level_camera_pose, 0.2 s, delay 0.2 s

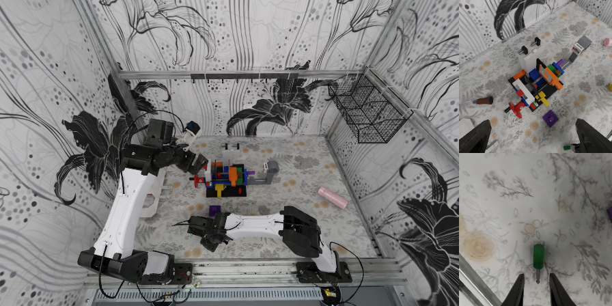R -81 858 249, -20 97 16, 52 -3 85, 29. L -125 536 438, 45 70 56, 78 0 -63, 90. Camera 895, 0 77 64, 100 1 0
R480715312480597516552497585029 L469634359545570556578500437090

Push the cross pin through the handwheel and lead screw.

R478718314479596516552497585030 L469634359545570556578500437091
